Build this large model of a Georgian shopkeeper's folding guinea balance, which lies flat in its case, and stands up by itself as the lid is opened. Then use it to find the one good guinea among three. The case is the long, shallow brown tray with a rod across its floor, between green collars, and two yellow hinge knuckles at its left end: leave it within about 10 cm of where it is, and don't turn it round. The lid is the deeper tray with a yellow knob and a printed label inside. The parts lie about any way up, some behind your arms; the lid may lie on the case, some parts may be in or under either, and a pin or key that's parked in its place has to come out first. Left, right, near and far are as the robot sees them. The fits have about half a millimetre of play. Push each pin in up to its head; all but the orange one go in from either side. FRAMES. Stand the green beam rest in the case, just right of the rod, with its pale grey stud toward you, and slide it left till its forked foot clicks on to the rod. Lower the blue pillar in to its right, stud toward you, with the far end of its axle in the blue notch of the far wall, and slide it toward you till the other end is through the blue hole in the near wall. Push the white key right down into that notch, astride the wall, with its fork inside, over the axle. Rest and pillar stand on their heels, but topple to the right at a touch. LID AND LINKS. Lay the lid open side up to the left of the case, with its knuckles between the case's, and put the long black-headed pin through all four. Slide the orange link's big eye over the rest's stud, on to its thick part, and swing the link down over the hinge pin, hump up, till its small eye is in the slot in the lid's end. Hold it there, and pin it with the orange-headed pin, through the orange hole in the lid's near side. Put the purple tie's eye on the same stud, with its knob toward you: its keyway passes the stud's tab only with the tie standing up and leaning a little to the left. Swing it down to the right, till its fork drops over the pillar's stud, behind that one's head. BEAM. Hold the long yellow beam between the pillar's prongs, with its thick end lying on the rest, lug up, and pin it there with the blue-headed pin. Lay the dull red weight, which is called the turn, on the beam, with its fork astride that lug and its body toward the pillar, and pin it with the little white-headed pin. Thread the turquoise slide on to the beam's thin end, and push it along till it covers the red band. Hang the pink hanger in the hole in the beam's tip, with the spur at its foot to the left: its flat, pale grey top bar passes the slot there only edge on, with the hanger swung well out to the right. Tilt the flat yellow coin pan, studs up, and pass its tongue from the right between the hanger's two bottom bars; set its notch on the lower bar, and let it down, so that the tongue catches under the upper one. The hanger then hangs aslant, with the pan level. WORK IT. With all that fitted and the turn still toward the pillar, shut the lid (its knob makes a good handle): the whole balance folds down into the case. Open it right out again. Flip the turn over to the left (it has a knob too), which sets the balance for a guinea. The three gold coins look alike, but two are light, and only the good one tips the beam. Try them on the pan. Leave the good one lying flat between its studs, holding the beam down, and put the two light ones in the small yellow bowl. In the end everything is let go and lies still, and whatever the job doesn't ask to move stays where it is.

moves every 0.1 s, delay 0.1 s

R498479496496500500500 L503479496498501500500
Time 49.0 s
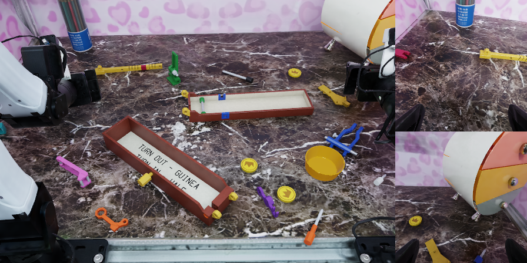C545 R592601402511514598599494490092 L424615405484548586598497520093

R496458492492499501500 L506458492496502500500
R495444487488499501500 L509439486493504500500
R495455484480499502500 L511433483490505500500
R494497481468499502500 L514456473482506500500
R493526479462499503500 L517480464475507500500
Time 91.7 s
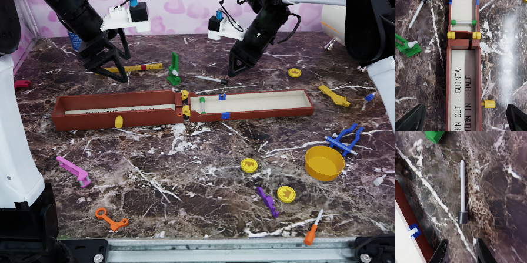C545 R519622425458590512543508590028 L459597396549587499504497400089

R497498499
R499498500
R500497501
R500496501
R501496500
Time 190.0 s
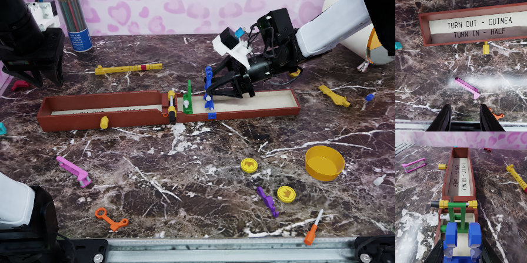C545 R500614402406535495495501600036 L432585368500598520600501497033

hold
hold
hold
R500499500
R500498500500499501500
R500498500
hold
R500498500
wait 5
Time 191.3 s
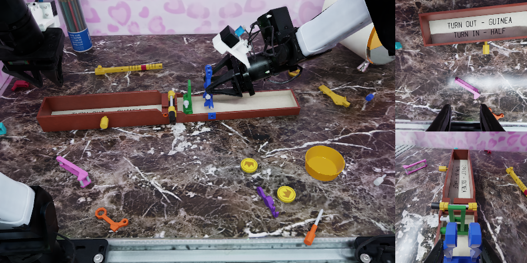C545 R500613402406534494494500600036 L432585368500598520600501497033

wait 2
R501503501
R502504502
R502505502
R501507501
R501509500
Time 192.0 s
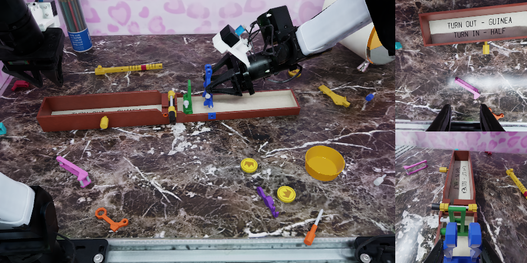C545 R500613402406533494493499600036 L432585368500598520600501497033

R502510501
R502511502
R502512503
R501513502
R501515501
R501517500497501499500
R501518500497501499500
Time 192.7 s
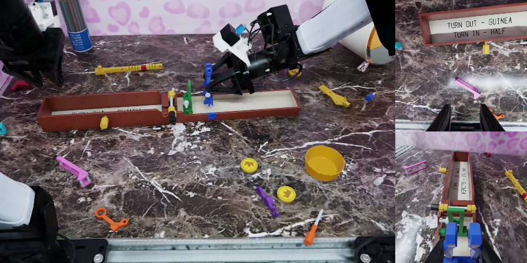C545 R500612403406533494493498600036 L432585368500598520600501497033

R501520500497501499500
R502521500497501498500
R502523499496501498500
R502523499496501498500
R502522499496501498500
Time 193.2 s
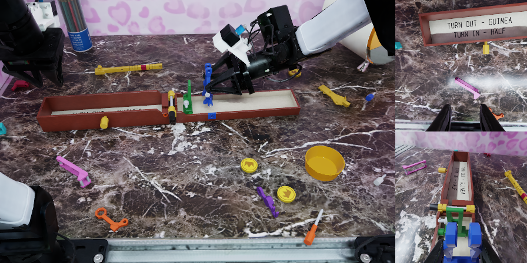C545 R500613403406533494493497600036 L432585368500598520600501497033

R502521499496501498500
R502519499496501498500
R502519499496501498500
R502519499496501498500
R502517499497501499500
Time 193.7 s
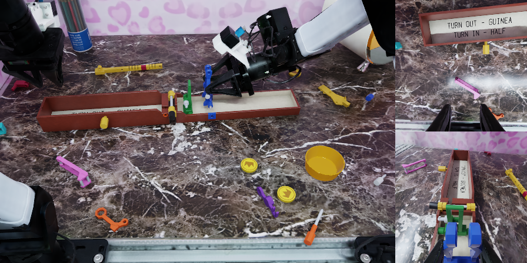C545 R500615403406533494493498600036 L432585368500598520600501497033

R502513499498501498500
R502513499497502497500
R502513498496502497500
R502513498497502497500
R502512498496502497500
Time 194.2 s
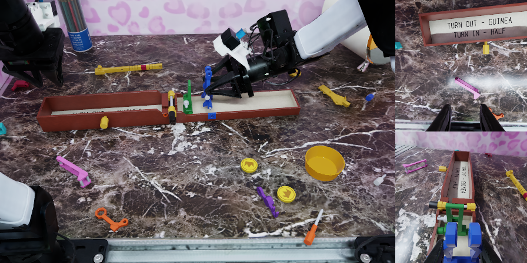C545 R500615403405531493492497600036 L432585368500598520600501497033

R502511498496502496500
R503511499496502496500
R502511499497502496500
R503510500497502497500
R502510499497502497500
R502510499497502497500
R502510499497502497500
R502510499497502496500
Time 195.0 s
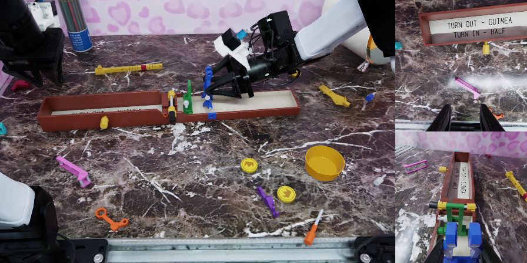C545 R500615403405530493492497600036 L432585368500598520600501497033

R502510499497502496500
R502510499497502496500
R503510500497502496500
R502502497497502496500
R501495495497502495500
R501496494497502495500
R502496494497502495500
R502496494497502496500
R502496494497501497500
R502496494497501497500
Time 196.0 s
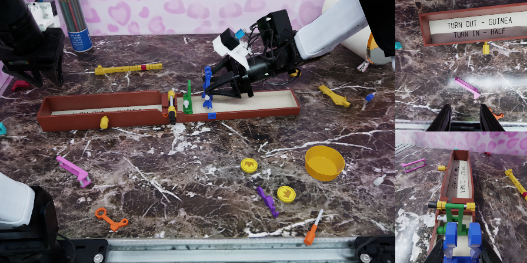C545 R500615403405532495493497600036 L432585368500598520600501497033

R502496495497501497500
R502496495497501497500
R502496495497501498500
R500494495
R500494496
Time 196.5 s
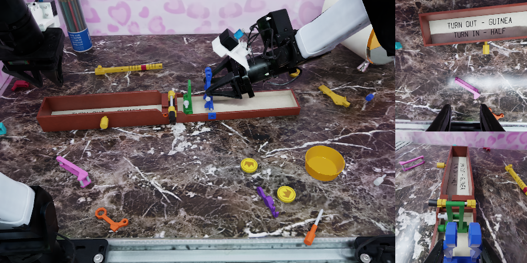C545 R501616402407537496496500600036 L432585368500598520600501497033

R499491500501498503500
R498487501503498504500
R497485502504497505500
R496485502504497505500
R496485502504497505500
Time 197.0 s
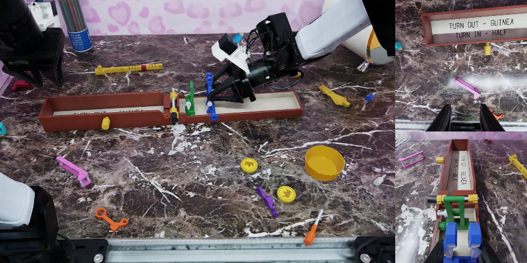C545 R501618401408539496497504600036 L432585368500598520600501497033

R496485502504497505500
R496486501504497505500
R496487501504497504500
R497489502504498503500
R497491502504499503500
R497492502504499502500
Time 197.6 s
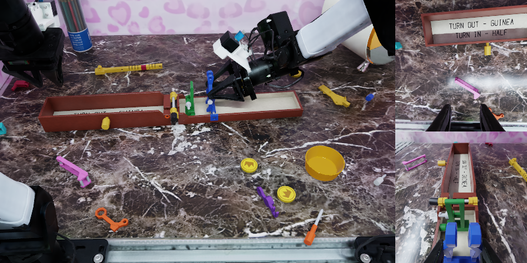C545 R501617401407537494495504600036 L432585368500598520600501497033

R497493502504499502500
R497495502504500501500
R498500503503501500500
R500505503
R501507503
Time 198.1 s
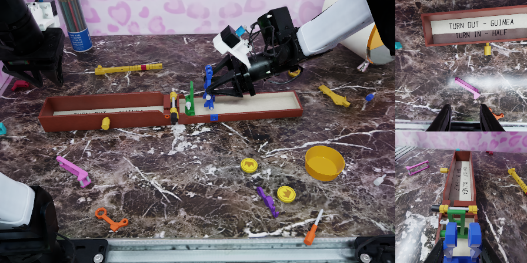C545 R500613401406533493493500600036 L432585368500598520600501497033

R502507502499502497500
R502508502499502497500
R502508501499502497500
R502507501
R501506500
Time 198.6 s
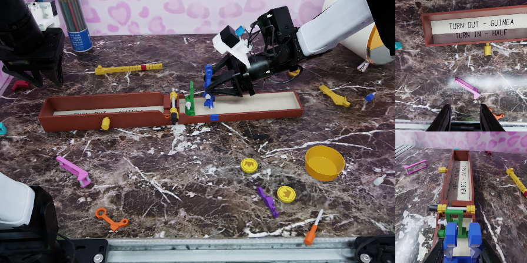C545 R500613402406534495494499600036 L432585368500598520600501497033

R501505499
R501504499
R501503499
R500503499
R500502499
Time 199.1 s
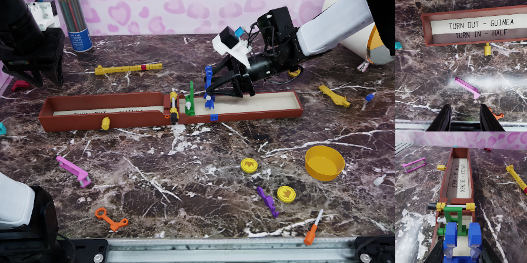C545 R501614402407535495495500600036 L432585368500598520600501497033

hold
R500502499
hold
R500502499
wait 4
R502501500
R504501500
R505501499500500501500
R506501498
R506500498
R505496499
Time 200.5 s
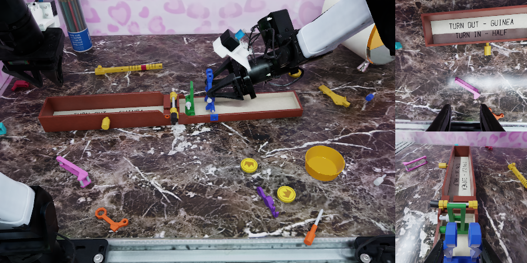C545 R501616401407536495495501600036 L432585368500598520600501497033

R504494501
R504494501
R503494500
R503494501
R503494500
R503494500
R502494500
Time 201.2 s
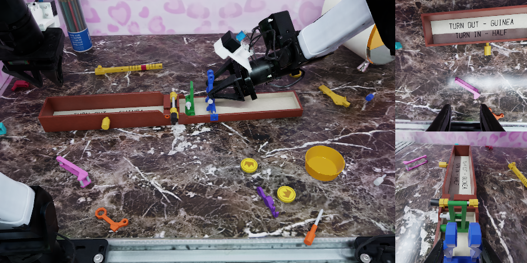C545 R502616401407536495495501600036 L432585368500598520600501497033

R500493499
R500494500
R500494500
R500495500
R500497500
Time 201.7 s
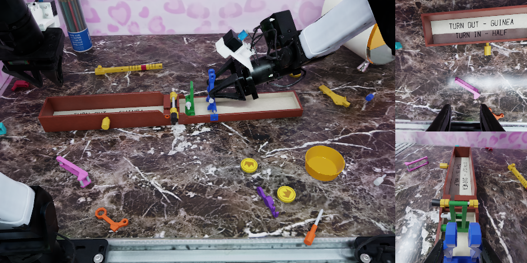C545 R502615401406535495494500600036 L432585368500598520600501497033

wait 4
R500502501
R499502500499500500500
R500503500
R499504501
R500505501
R500506501
R500507502
R499508502
R499509502
R499510501
R499511501
R499512501
R499514501
R499515501
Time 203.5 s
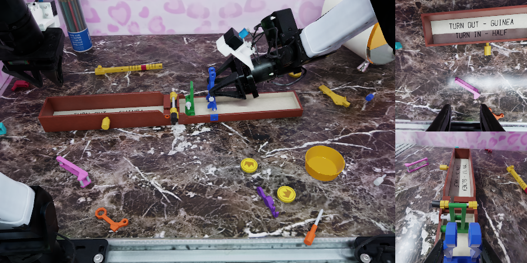C545 R502614401406534495494499600036 L432585368500598520600501497033

R499516501
R499518500
R499517500
R500517500
R500516500
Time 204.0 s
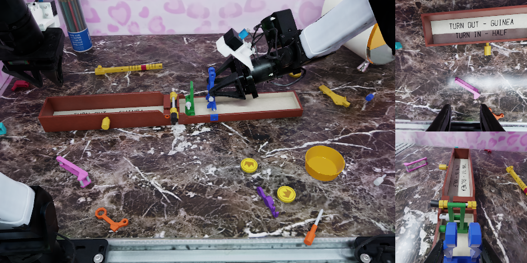C545 R502614401406534495494499600036 L432585368500598520600501497033

R500515499
R500515499
R500515499
R500514499
R500509499
R500504500
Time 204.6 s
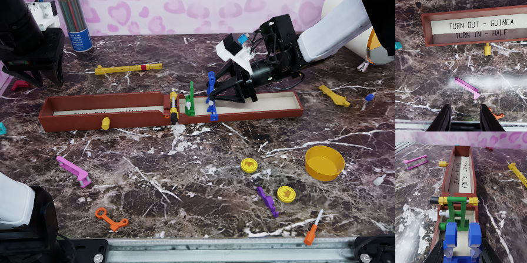C545 R502618401406534494494500600036 L432585368500598520600501497033

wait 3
R499500498
R498500496
R498500495
R499500495
R499499495
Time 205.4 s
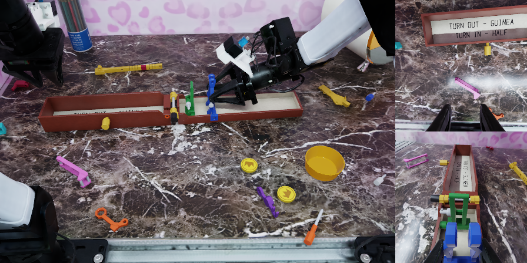C545 R502618401406533494494499600036 L432585368500598520600501497033

R500499494
R500499494
R499499494
R499499494498501498500
R499499495497501498500
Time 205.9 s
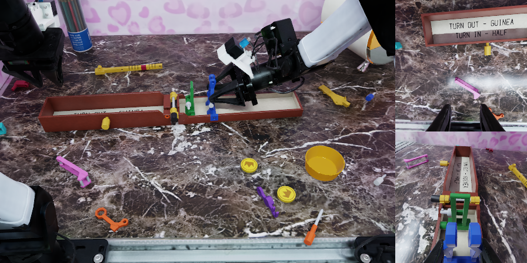C545 R502618400405532495494498600036 L432585368500598520600501497033

R499499495497501498500
R499499495497501497500
R499499495498501498500
R499499496
R499499497
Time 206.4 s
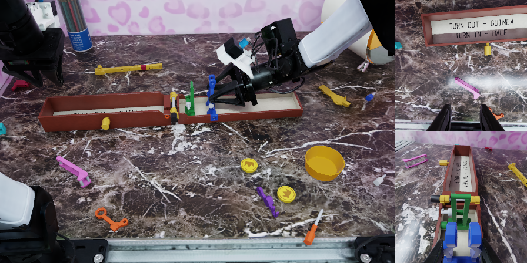C545 R502618400406534496495499600036 L432585368500598520600501497033

R499499498
hold
hold
R500500500500500499500
R499501500
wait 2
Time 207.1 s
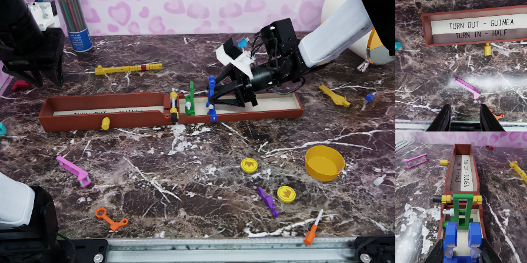C545 R502618399406534496495500600036 L432585368500598520600501497033

R499500500500499499514
R500500500500499499513
R499499501501499500509
R499496506504500501500
R500495507504500502500
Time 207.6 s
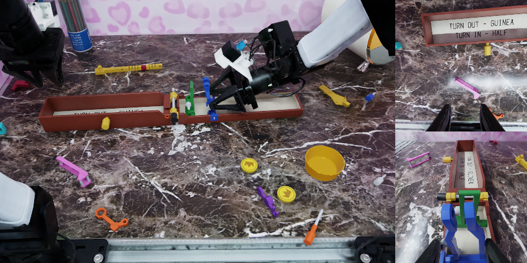C545 R502620397407536493495505600048 L432585368500598520600501497033

R500495507504500502500
R500496506504500502500
R500497505503500502500
R500498504
R500499503
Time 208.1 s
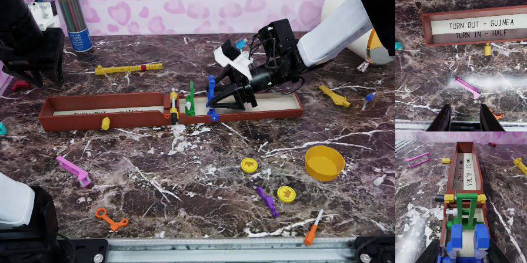C545 R501619398407536494494502600048 L432585368500598520600501497033

hold
hold
hold
R500502499
R501502498
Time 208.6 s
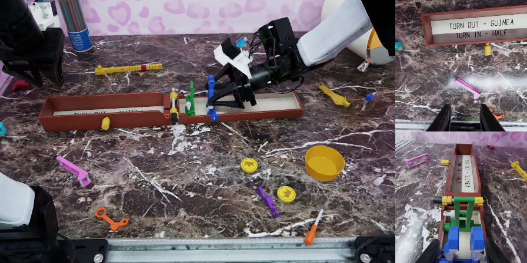C545 R501618399406535495494500600048 L432585368500598520600501497033

R501502498
R501502499
R501502499
R501502499
R505501500 L515503498501505499500
R509500501 L530506496502510497500
R512499501 L539509494503514496500
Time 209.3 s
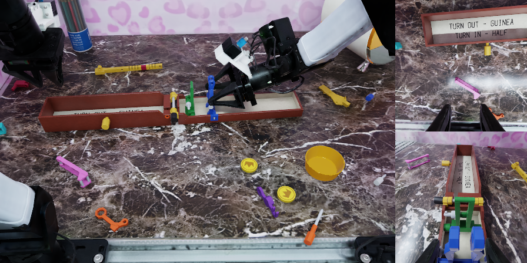C545 R502618399406534495494500600048 L435585368501598521600501493033

R515494500 L543511493504515494500
R516489499 L544511495505514493500
R514486498 L541510497505512493500
R518476496500503499500 L543509498505513493500
R521467494501506499500 L545509499505513492500
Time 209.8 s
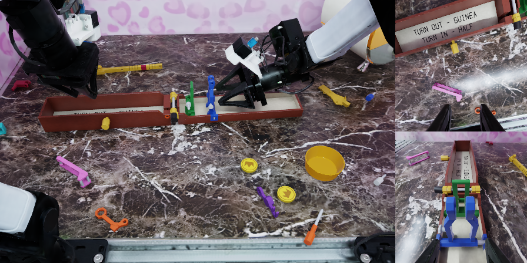C545 R508619400407535495496504600048 L450589364510597524596497472033

R522463492501508499500 L542509499505513492500
R524467491499512497500 L543509498505513492500
R525474490496515496500 L545509498505513492500
R524480490495517495500 L544508497505513492500
R525478493496519495500 L545509497505513492500
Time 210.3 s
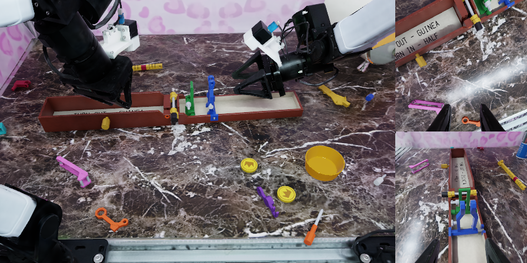C545 R518607396407536506508505600048 L466593361522594525588492453033

R526476494497520495500 L546509498505514491500
R525478495497519495500 L545509498504514492500
R526478495497520495500 L546510498504514491500
R527480495496521494500 L548511497504515492500
R527484493495520495500 L546511496503515492500
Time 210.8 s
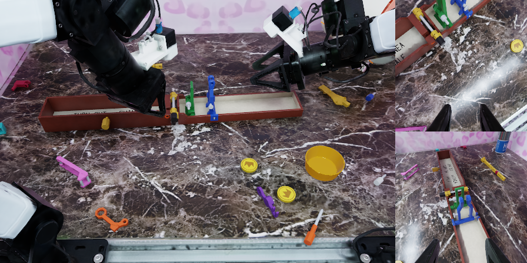C545 R527598393412540523528506596048 L481596359533591525577489437033

R528483492494520495500 L548510497503515491500
R530484491493521494500 L549511497504516491500
R528487490493520494500 L546510496504516492500
R530487489493521494500 L548510495504517491500
R531489488492522494500 L549509495505518491500
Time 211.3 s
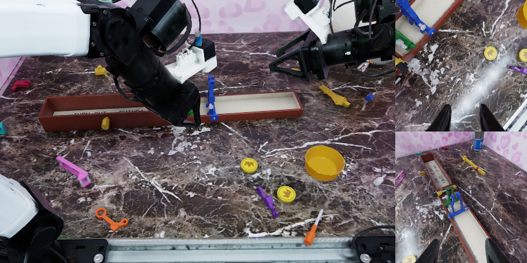C545 R536588390420544540547507588048 L496600357544588520563486424033

R530492488492521495500 L546509494505517491500
R531491488492521495500 L548509493505518491500
R533491487491522494500 L549509493504518490500
R531492488491521494500 L547508494504518491500
R532488488492521494500 L550506493504518490500
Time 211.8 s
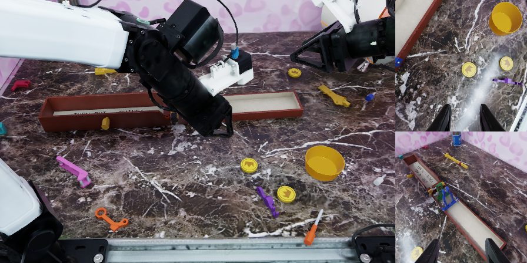C545 R546583386432551553566510575048 L511605354553584513546485413033

R533483490494522495500 L553502494506519488500
R531481491495521495500 L552498495506518488500
R532480490496521495500 L554498495506519487500
R533480489495522495500 L555498494506520487500
R532482489495521495500 L552498493505519488500
